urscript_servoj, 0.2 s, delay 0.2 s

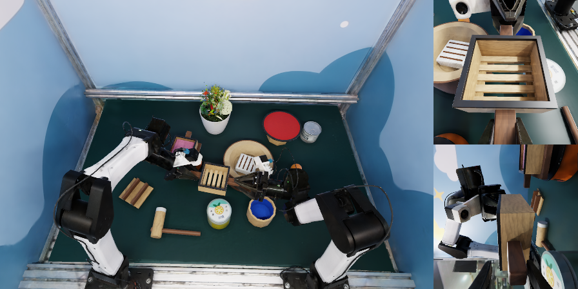R joints 17 101 25 74 -64 88, 277 -59 156, 15 99 -1, 0 -1 -100, 36. L joints -14 104 78 -57 55 81, 305 84 151, -14 -79 -59, -99 17 1, 20. Camera -80 7 901, 56 1 -83, 3 -100 1
servoj([0.3048, 1.7592, 0.4350, 1.2871, -1.1230, 1.5363]) # right
rq_move(156) # right
servoj([-0.2491, 1.8089, 1.3617, -0.9986, 0.9520, 1.4159]) # left
rq_move(201) # left

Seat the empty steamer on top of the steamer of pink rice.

servoj([0.2440, 1.4810, 0.3839, 0.8738, -1.1045, 1.4407]) # right
rq_move(44) # right
servoj([-0.2054, 1.6221, 1.1764, -0.7068, 0.9258, 1.0733]) # left
rq_move(255) # left
